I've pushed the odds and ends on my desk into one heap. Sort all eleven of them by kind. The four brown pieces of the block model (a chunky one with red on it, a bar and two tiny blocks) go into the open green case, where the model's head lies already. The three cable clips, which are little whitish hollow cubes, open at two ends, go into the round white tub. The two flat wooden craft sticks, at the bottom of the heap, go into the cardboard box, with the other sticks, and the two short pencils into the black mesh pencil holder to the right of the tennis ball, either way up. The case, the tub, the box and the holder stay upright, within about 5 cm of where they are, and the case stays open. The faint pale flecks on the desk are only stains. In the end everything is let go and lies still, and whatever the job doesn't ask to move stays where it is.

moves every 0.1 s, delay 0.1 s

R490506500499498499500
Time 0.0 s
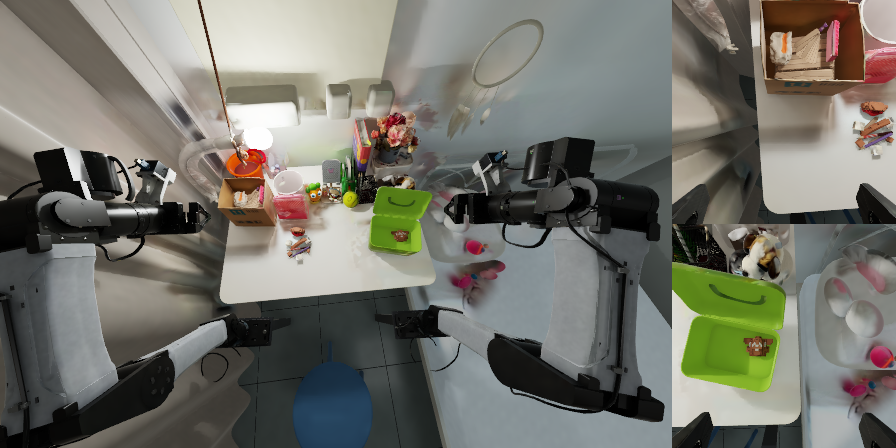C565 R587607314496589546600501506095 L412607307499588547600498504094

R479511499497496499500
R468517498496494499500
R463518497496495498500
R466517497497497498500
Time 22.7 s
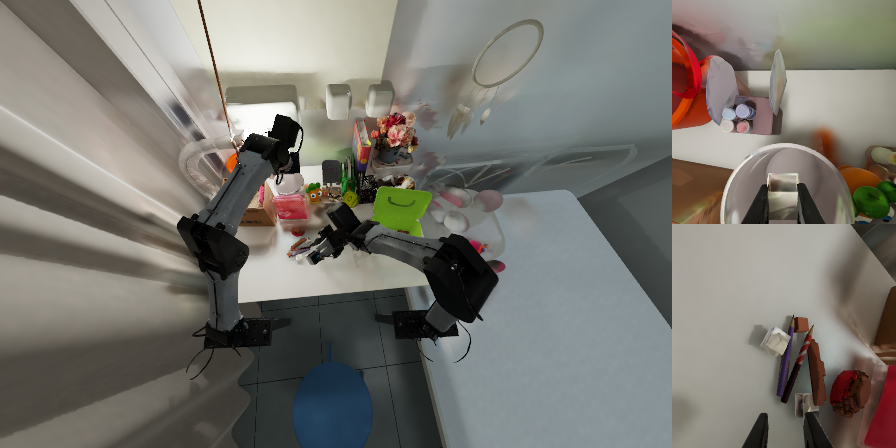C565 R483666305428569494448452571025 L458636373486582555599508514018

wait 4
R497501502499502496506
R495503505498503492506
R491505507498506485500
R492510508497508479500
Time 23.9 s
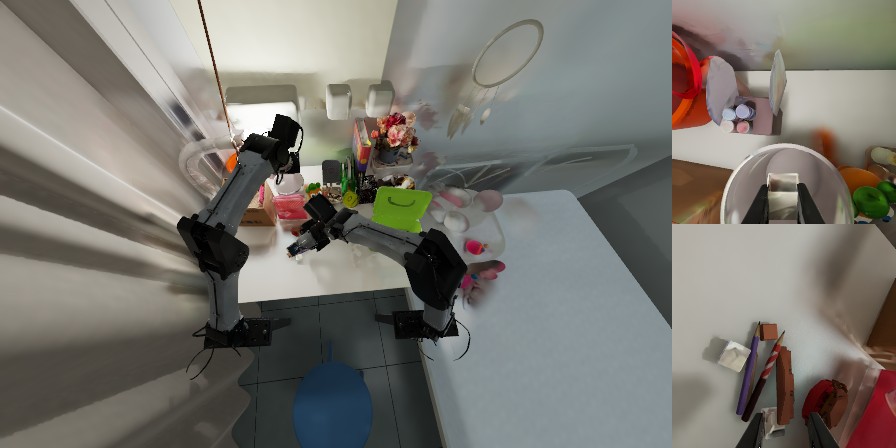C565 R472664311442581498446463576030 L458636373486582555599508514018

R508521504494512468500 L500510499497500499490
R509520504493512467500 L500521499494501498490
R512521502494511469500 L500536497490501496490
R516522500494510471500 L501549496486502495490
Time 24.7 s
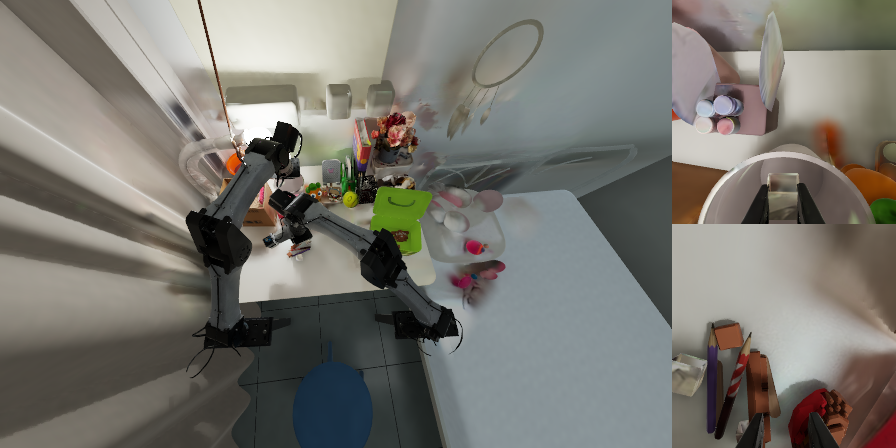C565 R466671317475597499450488586030 L457648374489588546599505513018

R516517496499501492500 L503539490487502495490
R512516497500500494500 L503534491488502495490
R511514498500500495500 L504531492489502495490
R509509499501500496500 L503533492488502495490
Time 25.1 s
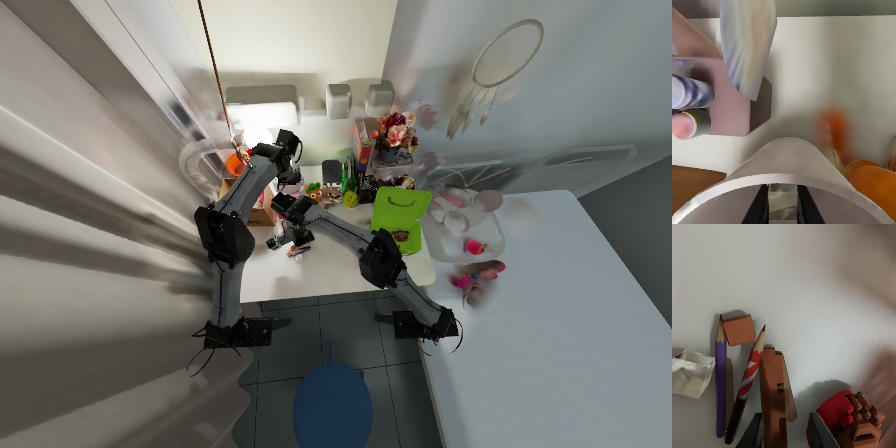C565 R468675315479598497451492587030 L458658373493592538599503512018

R508505500501500496500 L503525491490502496490
R508503500501500496500 L503516492493502497490
R508502499501500496500 L503508492495502498490
R508502499501500496500 L503506493496502499490
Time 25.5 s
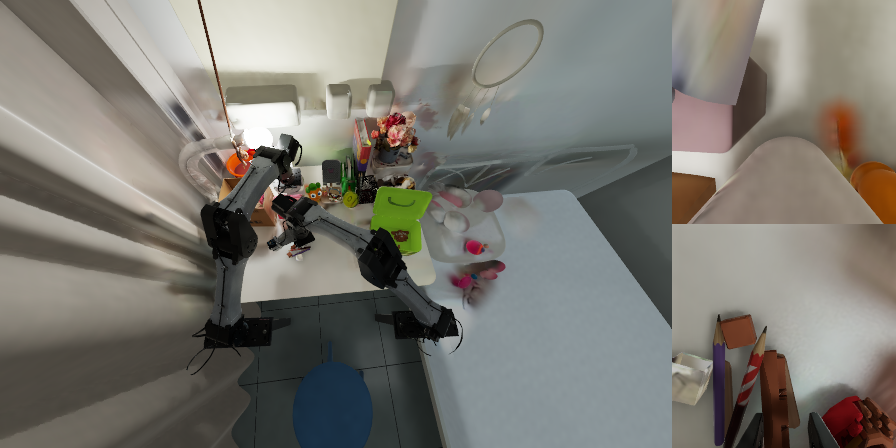C565 R468676315479598497451492587030 L458664373495595532599501511018

R508502499501500496500 L502506493496501499490
R506501498 L502506493496501499490
R505500498500499498470 L502506494497501499490
R503499498499499499470 L501505496
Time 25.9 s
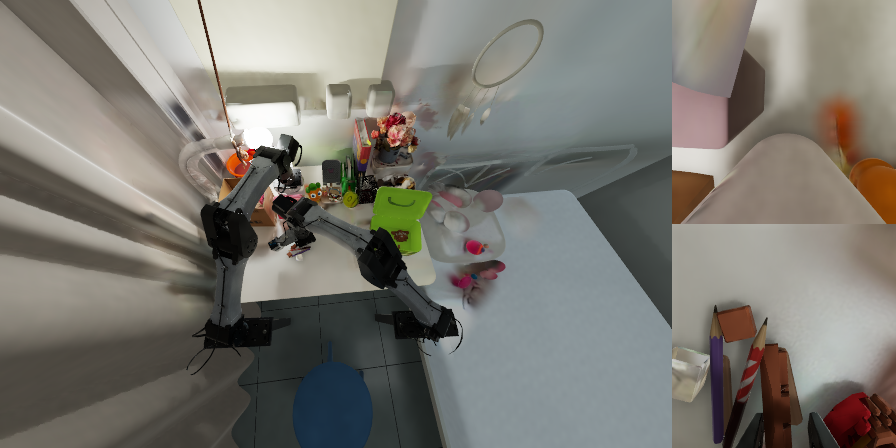C565 R470678316482598499451492587014 L458664372496595531599500511018

R502498498499499500488 L501505497
R502498498499499500488 L500504497
R502498498499500500488 L499504497
R501498498 L499504498498500501514
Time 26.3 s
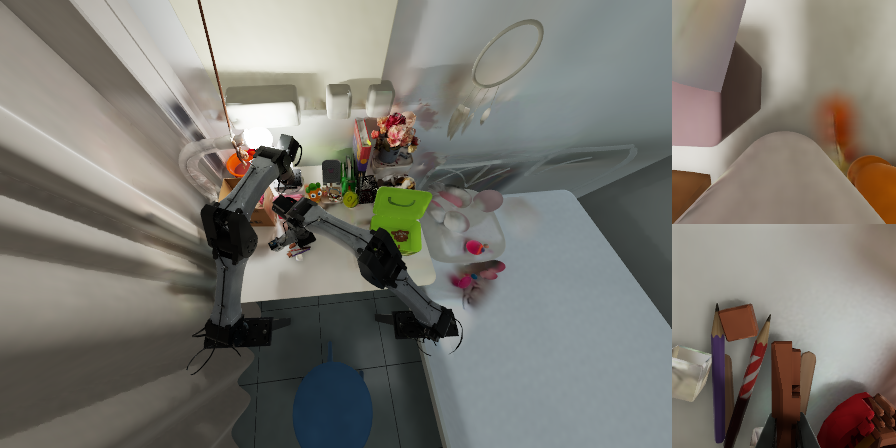C565 R470678316482598499451493587013 L458665371497595530599500511018

R501498499 L500502499499500500513
R501498499 L500500501500500500512
L500498502
L500498502
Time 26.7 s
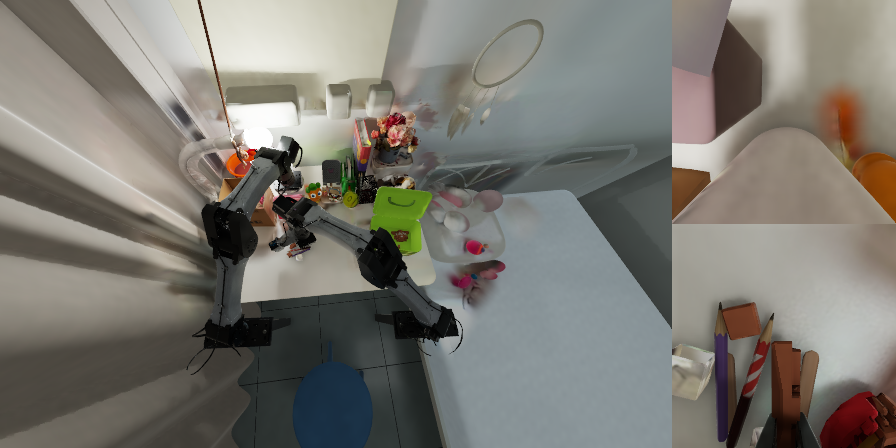C565 R470678315483599498451493587013 L458666370497596528599500510030

L500498502
R501498502 L500498502
R503497505 L500498502
R504495507 L500487503504500501500
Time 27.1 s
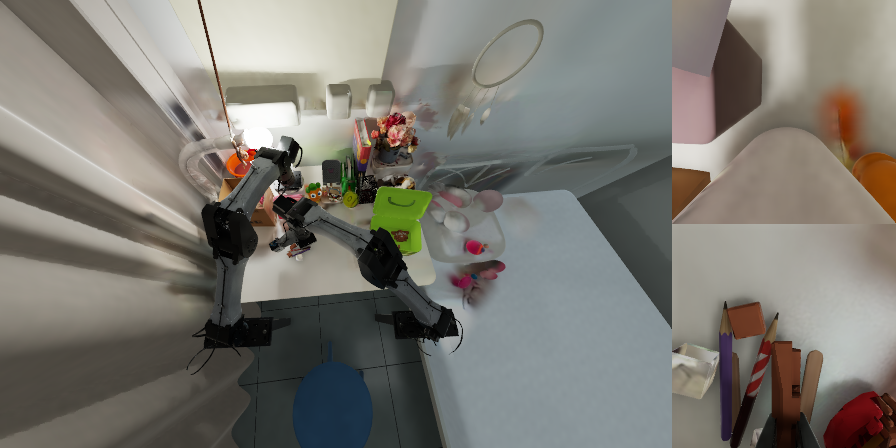C565 R470678315483599497451494587013 L458666370497596528599500510030

R504494508 L500476504507500502500
R506484508 L500460505512499504500
R507474509 L500444506516499506500
R517463507501502502490 L499430505520498507500
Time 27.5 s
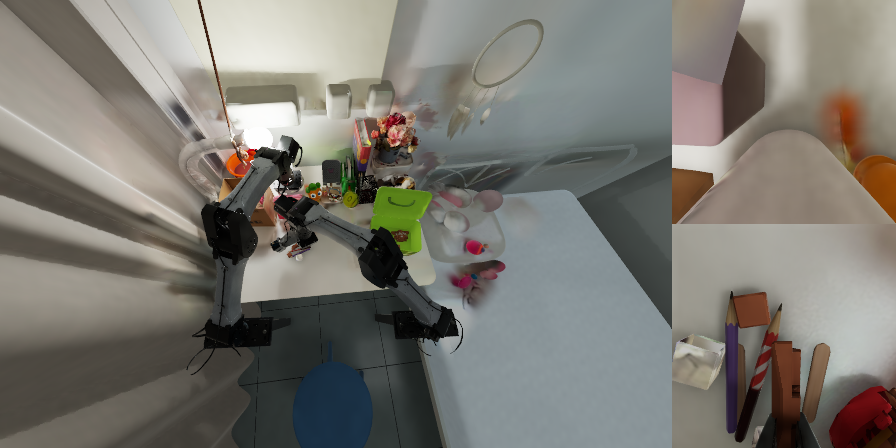C565 R473677315485599496450496587013 L457664371495595530599502511030

R525453507501504504490 L501422505522498507500
R534456505501506505490 L504433499519497506506
R539465503500507505490 L504447494515496504506
R539477503499507505490 L504460490511495504500
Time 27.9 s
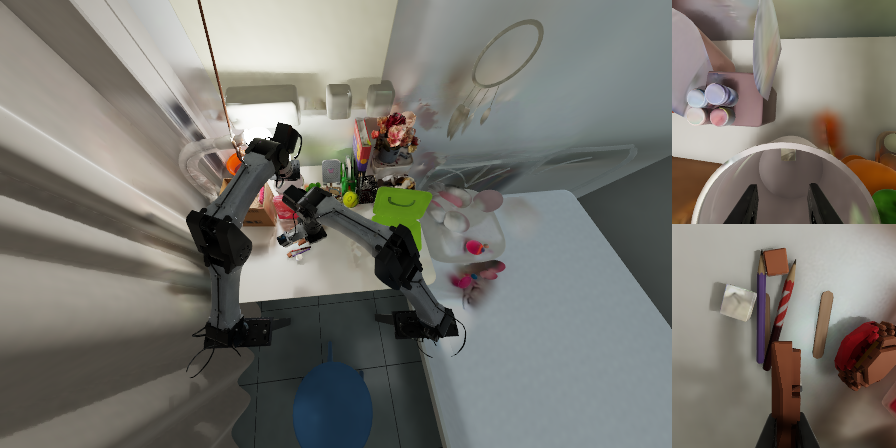C565 R483666315485599495454497589013 L458647372490588545599506512034

R522489505500505505490 L502471491508495502500
R520490507500505506490 L505473486507493501500
R522488507500505507490 L508474478505492500500
R530485504500506506490 L511472472505491499500
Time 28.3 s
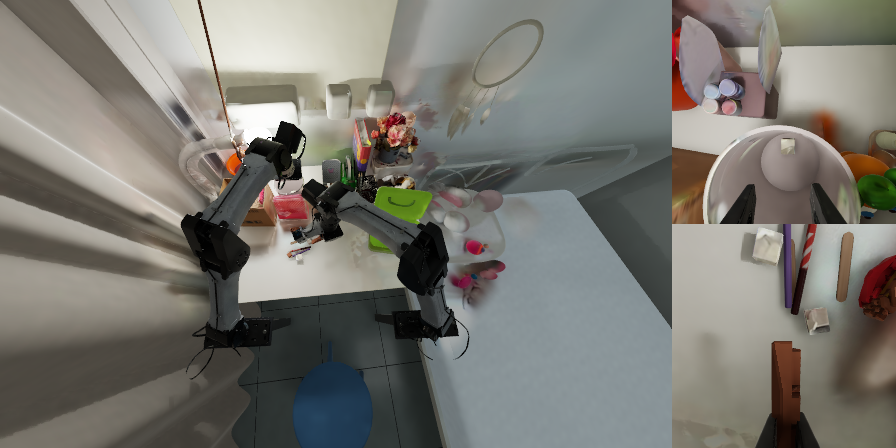C565 R495662314484598492461501592013 L459643369486587548599508514036

R521483507501505506490 L509473476504493499500
R522484508502506507490 L508476472503492498500
R525488506501506506490 L507480470502491498500
R534491502499507505490 L509483463500490498500
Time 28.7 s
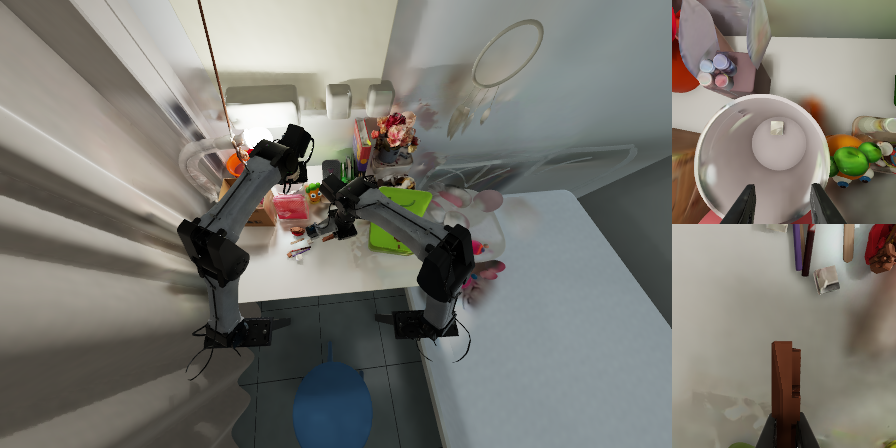C565 R505657313480598492467502594013 L464639363485586548598506518036

R524489507500505505490 L507483471501491498500
R524489507501505506490 L507486470501491498500
R527492504500505506490 L505490468501490498500
R535494500498506505490 L505493463500489498500
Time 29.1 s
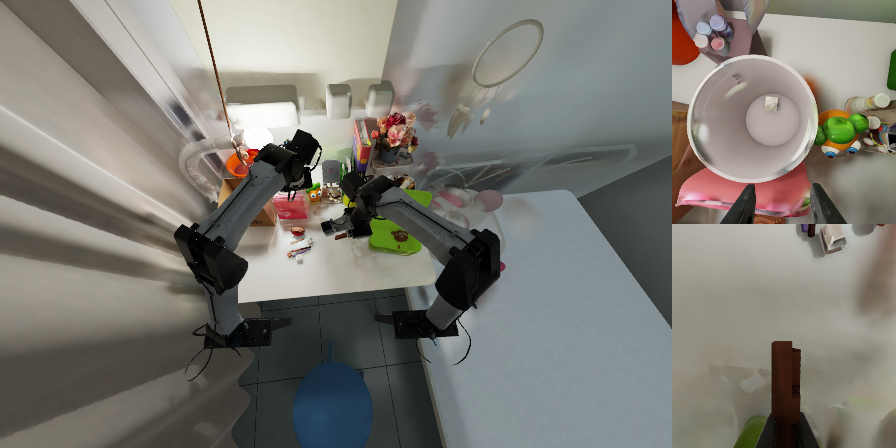C565 R518655312477597490475504597013 L468639354484588544597505525036

R526493505500505505490 L504490471501491498500
R526493505500505505490 L505491473501491498500
R530496502499505505490 L503494472501490498500
R537497500497506505490 L503499467500490498500
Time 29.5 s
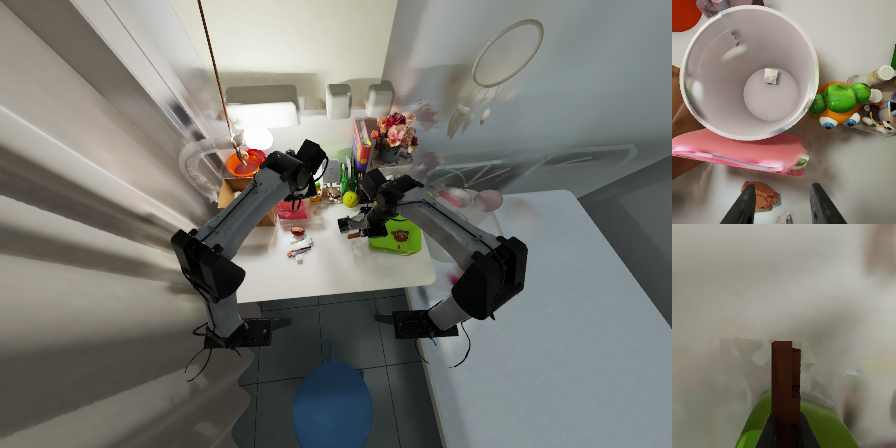C565 R527653313473596491482505598013 L471640347484590541595504530036

R529496502498505504490 L501496473501492499500
R528496502499505504490 L502497474501492498500
R530498499498504504490 L502500474501491497500
R535499498497505504490 L503504470501490497500
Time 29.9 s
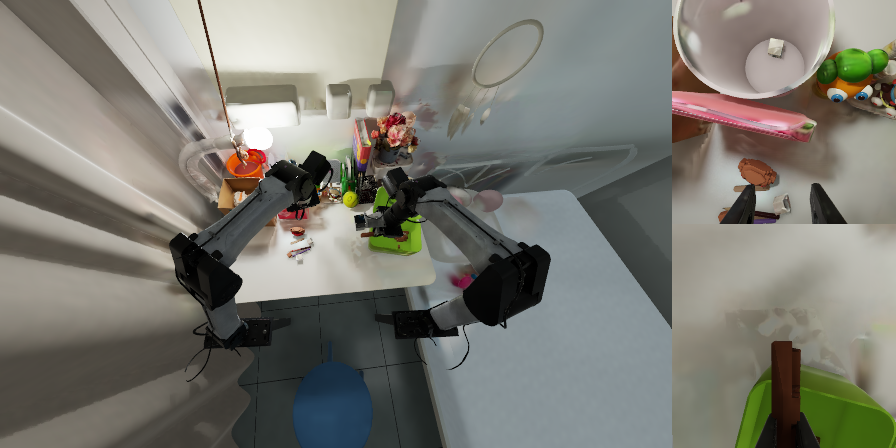C565 R539652313470595490489507599013 L473644339482591537594504535036

R536497500498506504490 L506509468501490496500
R531498499498505504490 L507514468501490495500
R519498498499502503490 L504508477502491496500
R508499499 L504510478501491495500
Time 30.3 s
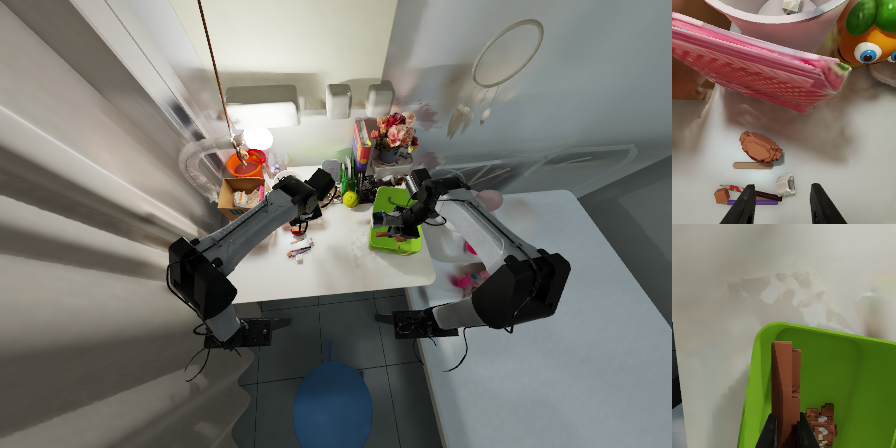C565 R551652313467594490498509600013 L474651330480593531591506541036

L506511477502491494500
L505508479501493495500
L506508479501493495500
L506506482502493495500
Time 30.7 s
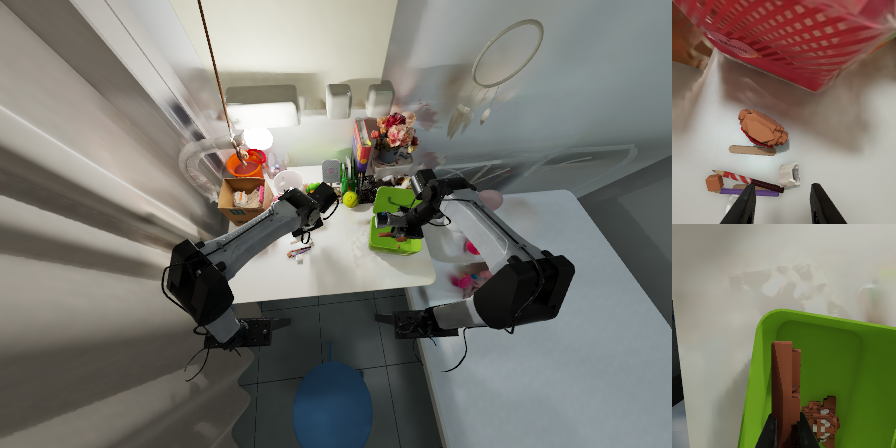C565 R552652313466594490497509600013 L475657324480594528588505547036

L504508480501493496500
L503507481500494496500
L504503485501494496500
L502501487502495496500
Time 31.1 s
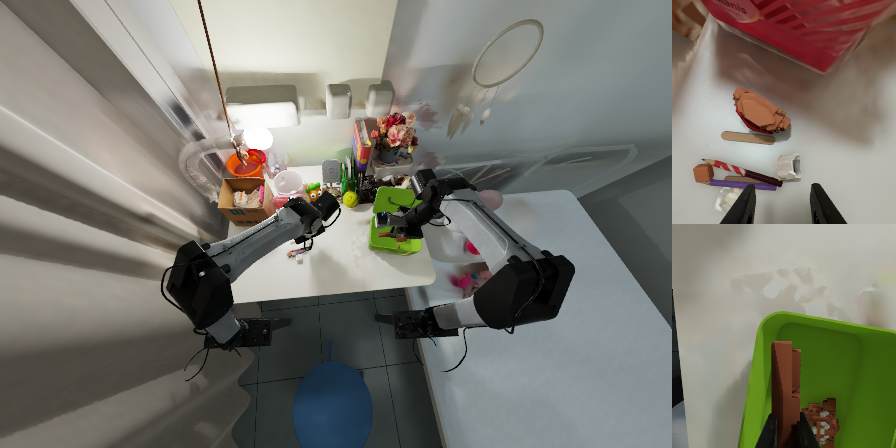C565 R552652312465593490497509600013 L476663319481595526586504551036

L502498489502496497500
L502497489502497497500
L502497490502497497500
L501498488501497497500
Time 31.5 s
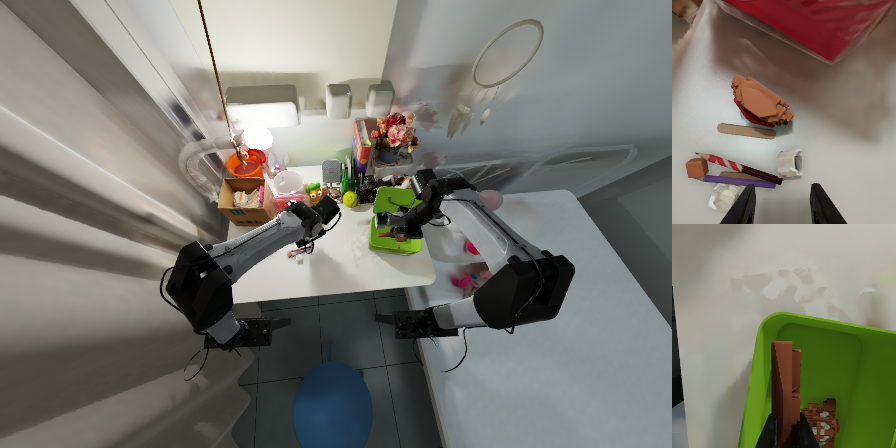C565 R552651312465593490497509600013 L477665317482595525585502553036

L501498488501497498500
L501496490501497498500
L501494492501497498500
L500493493501498498500
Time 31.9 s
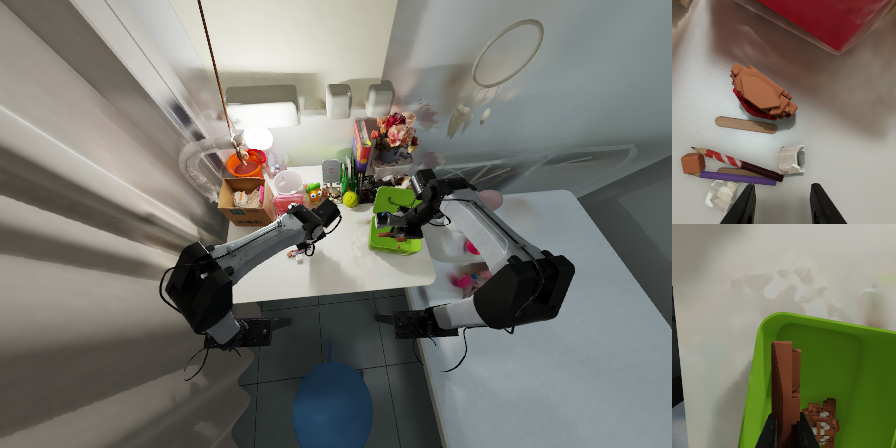C565 R552651312465593490497509600013 L477667316482595525584502554036

L499493493
L499493493
L498493493
L499493494
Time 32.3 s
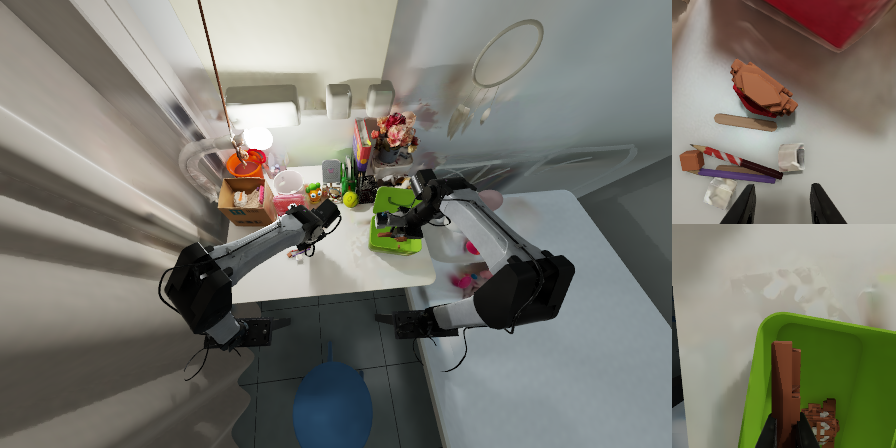C565 R552651312465593490497509600013 L477666315483595525584501555036

L499495496
L498499497
L497502498
L497502498
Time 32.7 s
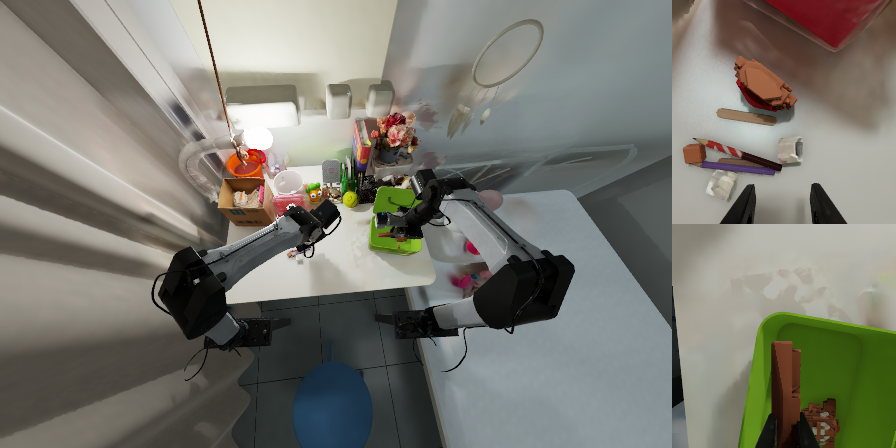C565 R552652312465593490497510599013 L478665314484595526583499555036

hold
hold
hold
hold
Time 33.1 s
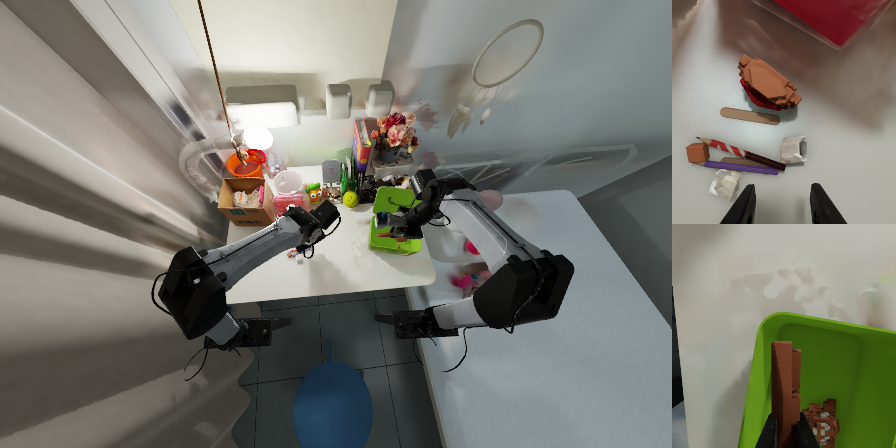C565 R552652312465593490497510599013 L477665314484595525583500556036

L502510505
L505519510499501500500
R501507501499501500490 L505528510
R503514501498503499490 L506537509
R502528500498505497490 L505534507
R502540499498506495490 L504528507
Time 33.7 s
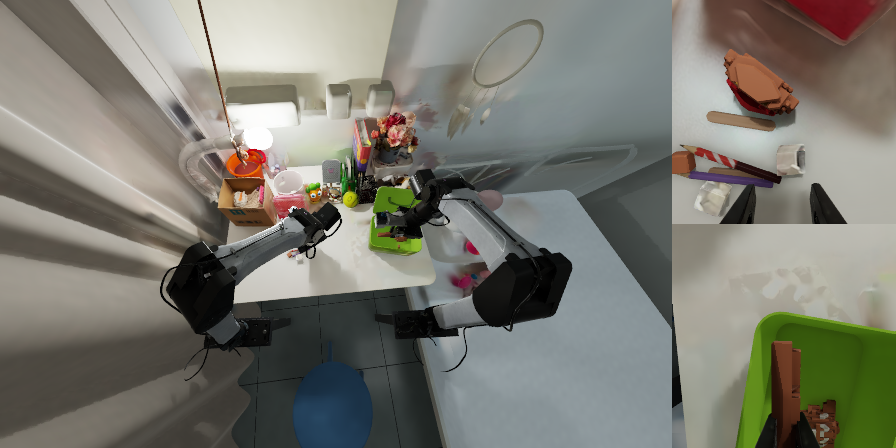C565 R552653313465593489497510599013 L478671315483595524583501556036

R503548499497507493490 L505521507
R503550503498507492490 L504520506
R501544505500506492490 L503517505
R501537505501505493490 L502514504
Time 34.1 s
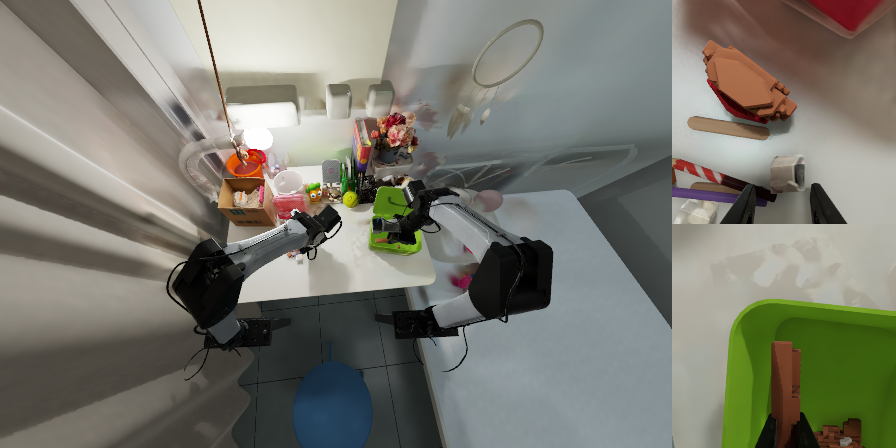C565 R553666311469594486504516599013 L478675315484595525583500556036

R501530505502505494490 L502511504
R502527504502504495490 L502510504
R502520501501503496490 L501510503
R502513500501502496490 L501510503
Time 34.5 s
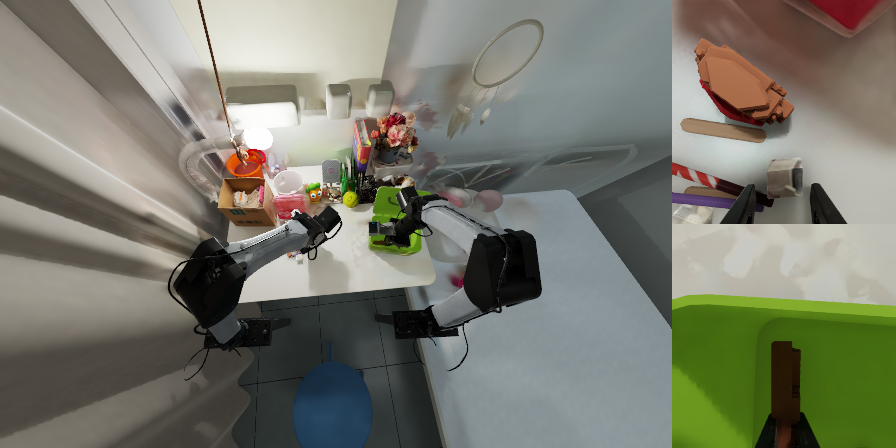C565 R553674313472595487508516598013 L479676316484595526583499555036

R501507500501501497517 L500509502
R501506498500501497517 L500505502
R502506497500501497514 L500501502
R502506497
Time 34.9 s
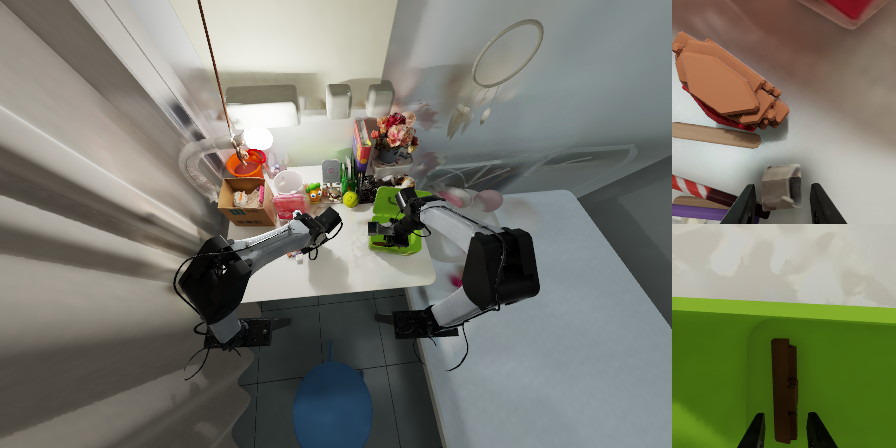C565 R553676313473596489509514599029 L479678316484596525584500554036

R502505496
R501503498
L500500500500500500464
L500500500500500500464
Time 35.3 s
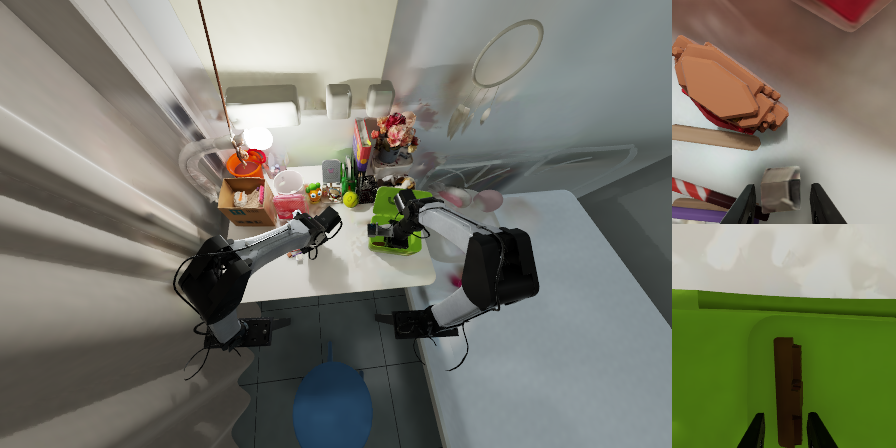C565 R553677313475596488510515598029 L479678316484596525584500554029

L500500500500500500479
L500500500500500500479
L500500500500500500479
R500488499501498502500
R500476499501497504500
R500458499502495506500 L500490500
R499441502504493509500 L500480500
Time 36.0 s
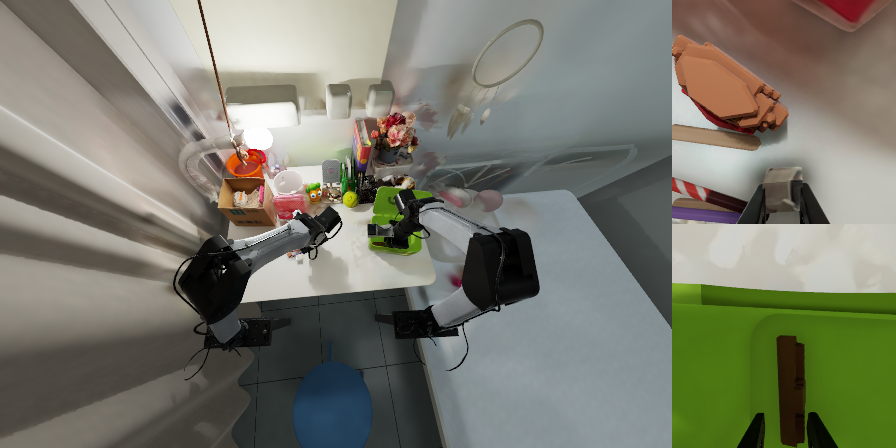C565 R553676312475596487509515598029 L479678316484596525584500554022

R496432503505492511500 L499463503
R495431498503491512500 L499446507502502500490
R483452492499492511486 L496440513505505499490
R473471489496493511486 L492438515506508500490
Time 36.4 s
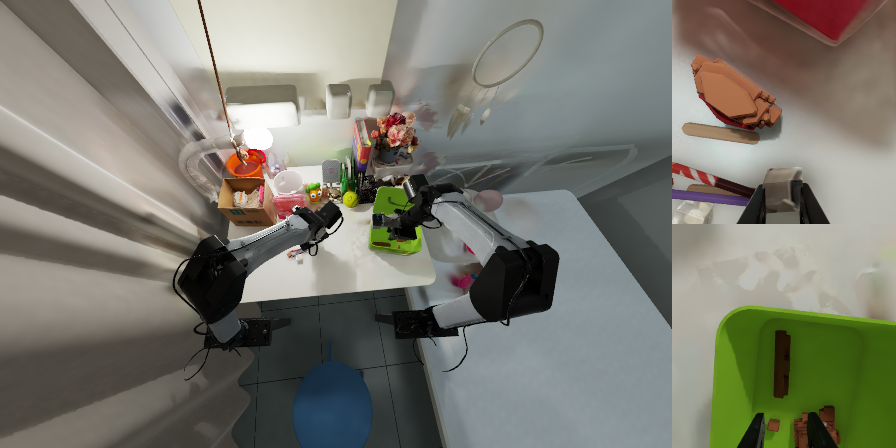C565 R552659316469595492502509600026 L480671318484596524584500554022

R466485488495495511492 L489441516507509501490
R471489491496496509500 L491455512506508502490
R468493497496498509500 L491457515507508503490
R464496500496500509500 L490455518507509503490
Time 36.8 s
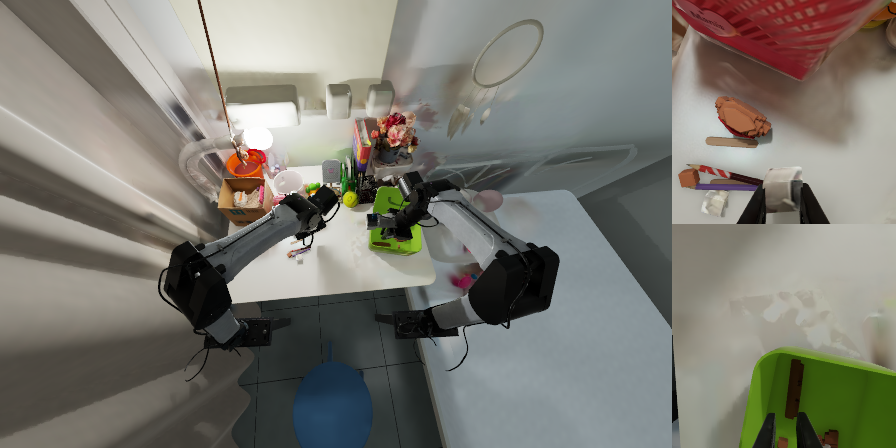C565 R544655312463592487495512599016 L478659323487595529588497548022

R457499501495500510500 L490448526509510503490
R465498503497501509500 L491456521509508503490
R465498507498501510500 L490461522508509505490
R462498508498501510500 L490464525507510507490
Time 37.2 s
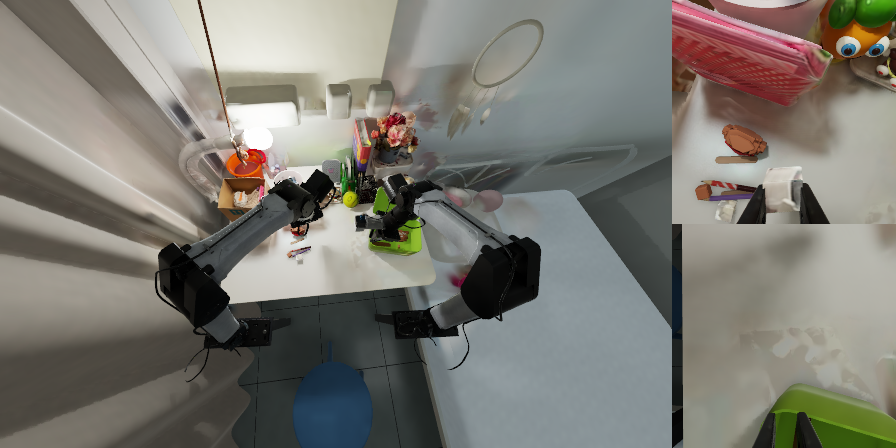C565 R534657310459589481492517598016 L477649330489593535591496540022

R455500508498500511500 L489459534509511507490
R463499507499500510500 L491469528508508506490
R464499507498501510500 L488479528505508508490
R462500508498501510500 L488484531504508510490
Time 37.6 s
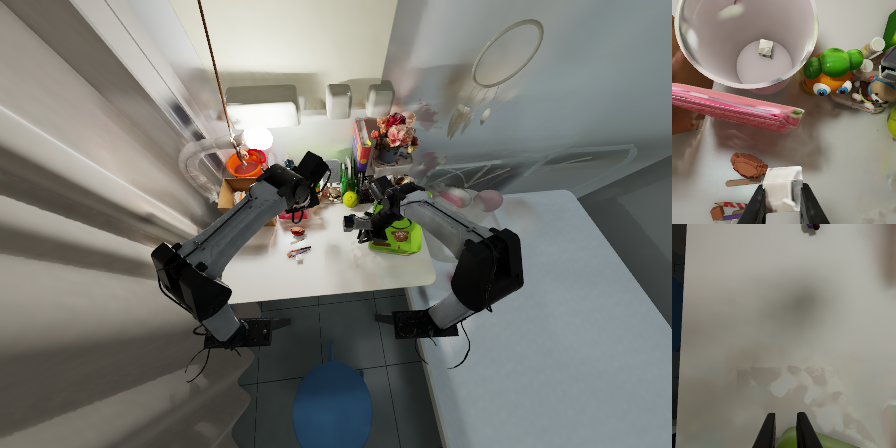C565 R524659310454586478490520598016 L474639339489590542595497532022

R455502508498500511500 L487481541506509510490
R464501507498500509500 L488483531505507508490
R465501507499501510500 L485486529505506507490
R463501509499501511500 L483489532505505506490
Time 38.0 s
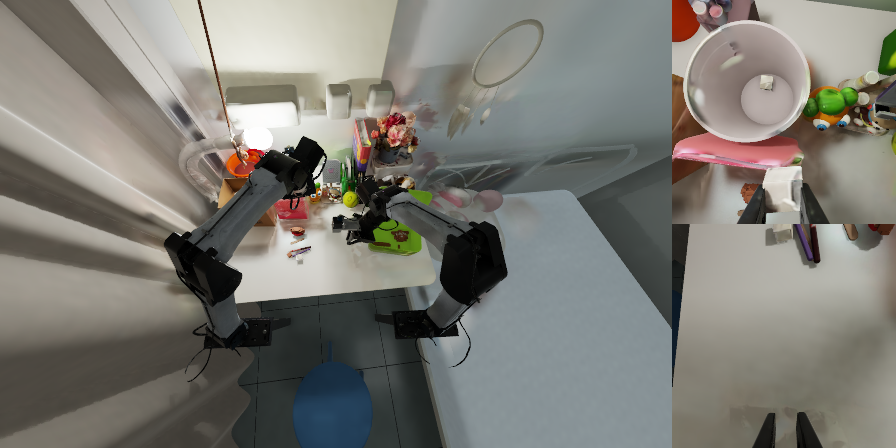C565 R514663310450583475488523597016 L471636349487588545597502525022

R456503508498500511500 L480492540505504506490
R464502507498500510500 L484493532504503505490
R463502508498500510500 L484496531504502504490
R461502508498500511500 L483498531504502503490
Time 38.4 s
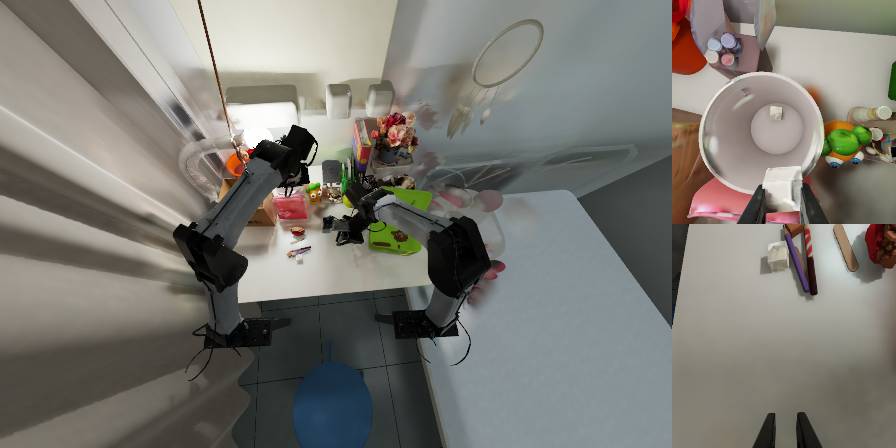C565 R505666310447580472486525596016 L465637359484587547597505523022

R457504509498499511500 L482498535505502502490
R458506506498499511500 L483498532504501501490
R463504507498499510500 L489497526504501501490
R468500508499500510500 L496494520504502500490
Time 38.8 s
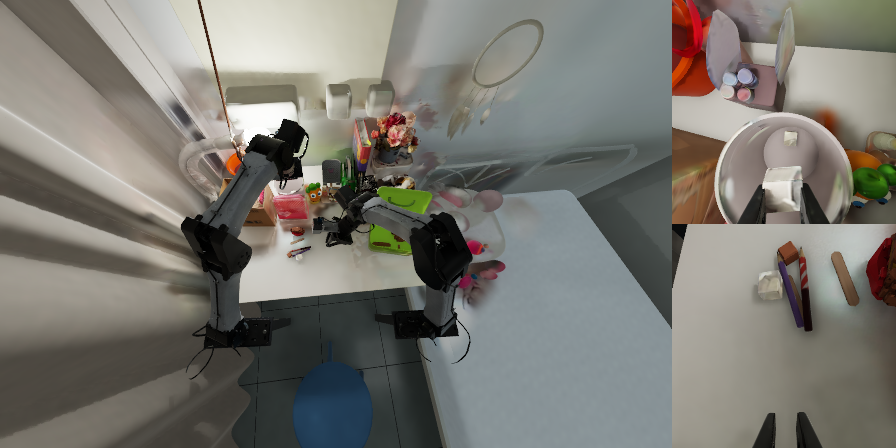C565 R495671310443576469484527595016 L459639368482586548597508523022

R471498509499500509500 L499494514504502500490
R477496507499500508500 L499494510503502499490
R479496506499500508500 L500493507503501499490
R482496505499499507500 L502492507503501499490
